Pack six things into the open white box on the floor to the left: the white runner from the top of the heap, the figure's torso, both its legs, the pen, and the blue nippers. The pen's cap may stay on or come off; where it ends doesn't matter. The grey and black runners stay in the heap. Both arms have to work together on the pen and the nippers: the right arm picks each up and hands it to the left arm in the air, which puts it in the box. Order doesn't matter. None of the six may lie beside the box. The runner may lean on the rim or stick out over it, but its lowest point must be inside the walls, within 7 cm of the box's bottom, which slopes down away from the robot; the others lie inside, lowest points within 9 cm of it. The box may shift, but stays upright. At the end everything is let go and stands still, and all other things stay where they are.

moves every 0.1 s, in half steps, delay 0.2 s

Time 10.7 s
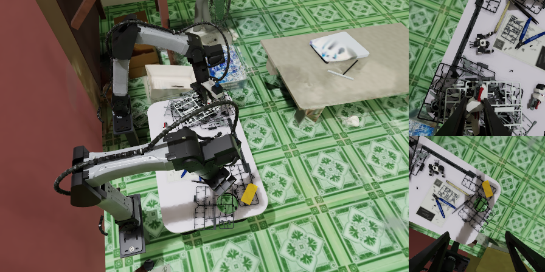C558 R509687332531593520569493428090 L503717431525587457419494441028

R499536538500474504460 L460488589505460507500
R501534537498472505460 L460492589506460508500
R501534537499472507471 L457496588506462508500
R500536535499474507481 L457500588505462511500
R498536536499474507494 L455504587505462511500
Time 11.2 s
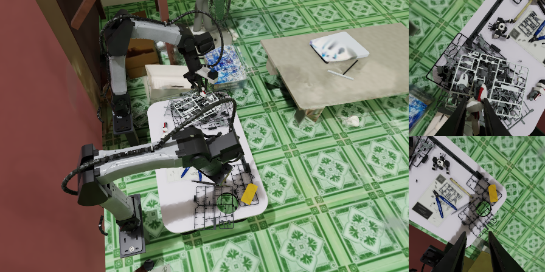C558 R511692337526594521578492438025 L497717448531588463436491424028

R498534536501474506500 L454510585505462511500
R495536535499474507500 L453514583505462511500
R495538535499474507500 L457518582507462510500
R493538535499472507500 L462520584507462510500
R495538535499472507500 L464528583507460510500
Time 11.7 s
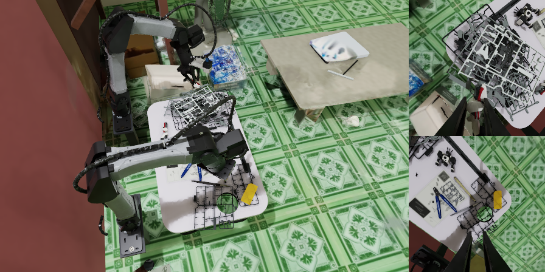C558 R512697342523595522585491449020 L489721462533589468454486412028

R494538533499474507500 L464536583505460511500
R494538533499474509500 L463548581504460514500
R493536534499474509500 L463554581504460514500
R493536534499474509500 L464558579504460515500
R493534535499472507500 L464558579504460515500
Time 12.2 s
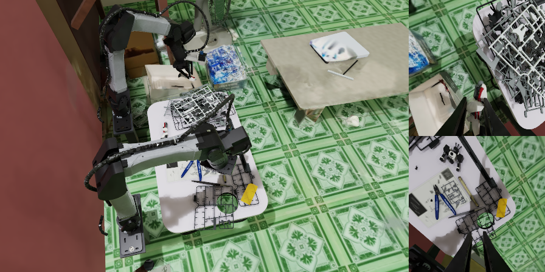C558 R514703347518596522592492462020 L483727476536590476476484404028

R496530537499472507500 L466558578504460514500
R496528537499472507500 L464560579504460514500
R498526536501474506500 L462560579504460514500
R500522535500474504500 L464560579504460514500
R500522535500474504500 L464560579504460515500
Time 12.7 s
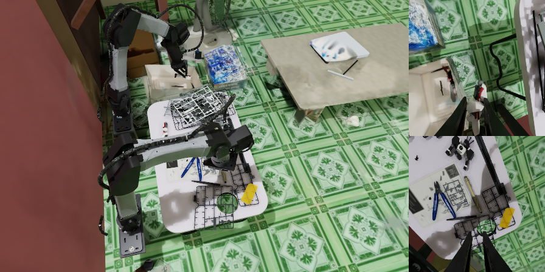C558 R514711352510597520597494477020 L476739490534593484502482402028

R501524537500474504500 L464558579504458515500
R499526533501474506500 L465558580504460515500
R496528532501474506500 L466556584506460513500
R496528530499474507500 L468558583508472509500
R496528532499472507500 L470562578509482507500
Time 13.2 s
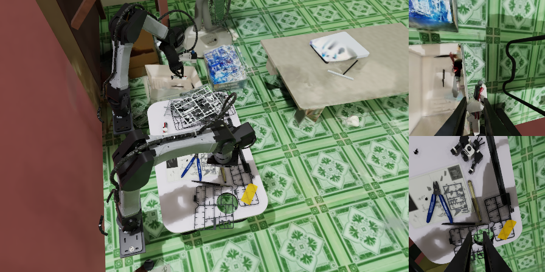C558 R516715356507598519599495489020 L470750500531594488523480405028

R496530530499472507500 L472568571509490505500
R495532528499474507500 L474572566509494505500
R491522519501480506500 L481548552509498505500
R490520517501482506500 L486544543511500504500
R491518515501482506500 L489540540511500504500
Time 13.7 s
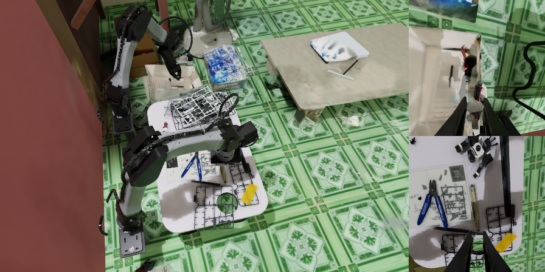C558 R517722361502598518600497505020 L464766510530595490533480408028

R489522515501482506500 L488546538511500504500
R488518514501486506500 L485536530507498506500
R488514512501490506500 L486530528507498506500
R487514510501492506500 L488524527509498505500
R486516508499494509500 L490526526509498505500
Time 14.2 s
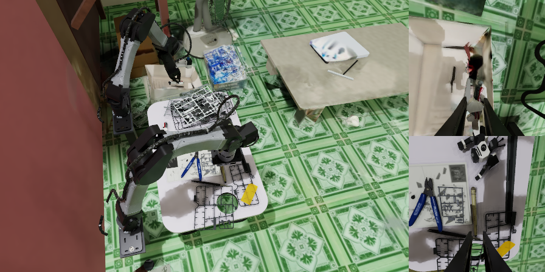C558 R518724362502598518599496511020 L464773512530595491532481407028

R483518507499494509500 L487528521507498506500
R483518505499494509500 L486526519505498507500
R483516505501494508500 L486526519505498507500
R483518505499496509500 L485524520505498507500
R480520504499496509500 L485522520505498507500
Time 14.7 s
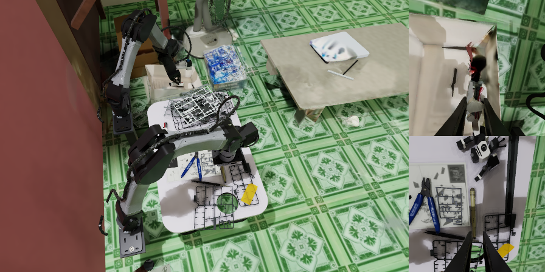C558 R518726363502598518599495513020 L464777513531595492532482407028

R477520503498496512500 L487516521505498507500
R477518501498496512500 L489510520505498507500
R475518502498496512500 L489506520505498507500
R475516502498496512500 L488506518505498507500
R475516502498496512500 L488506518505498507500
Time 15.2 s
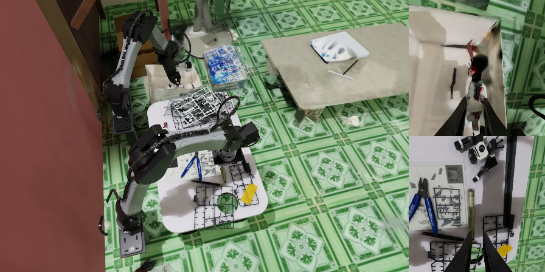C558 R519726363503598518599495513020 L463779513531595492532482407028

R476516499498496512500 L488506514504498505500
R480512498499498509500 L492504508
R486506497499500507500 L494502502
R493500499
hold
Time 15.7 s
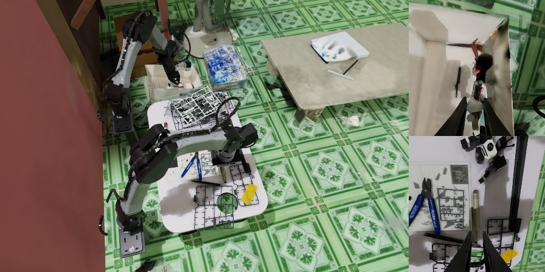C558 R517728363499598518599498515020 L462780515529596495533485407028

hold
R503496501
R503496503
R503496503
R505496502
R504496500
R504496500
R504498500
R504498500
R507510501501500497500 L501520497
R510520502502500495500 L501536497
R512528503502502495500 L501544497
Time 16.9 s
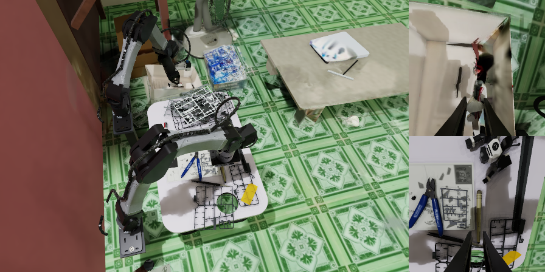C558 R516728363497598517599500515020 L462780516528596495533485407028

R507536501 L502538499
R504540498 L506524508
R500540496 L510514513
R501534497 L510512513
R500528496 L509510511
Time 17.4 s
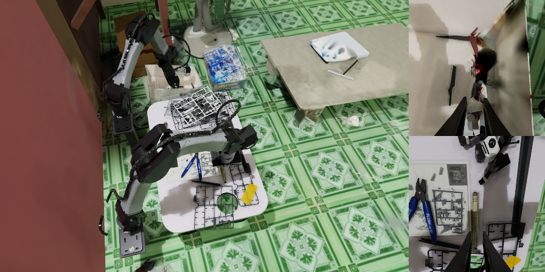C558 R517732364499598518599498515020 L461788514527596493533484407028

R498528496 L508510509
R498530494 L508510509
R496532495 L508510508
R498526494 L508506508
R498520494 L507502506
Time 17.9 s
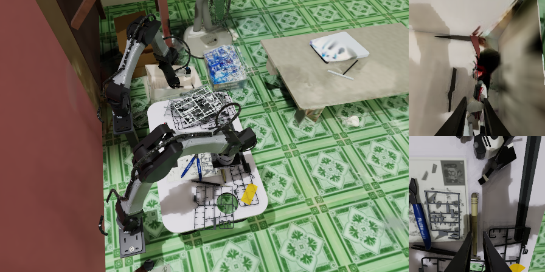C558 R518736364500598519599497515020 L461791514528596494533484407028

R498514494 L508500508
R496514495 L508498508
R495514493 L507498506
R495514493 L507498506
R495512493 L506498504
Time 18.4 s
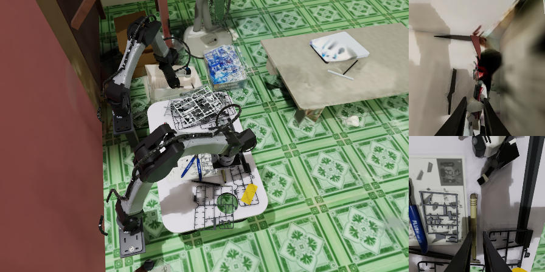C558 R518737365500598519599497515020 L461791514528596494533485407028

R498506496 L503500503
hold
hold
hold
hold
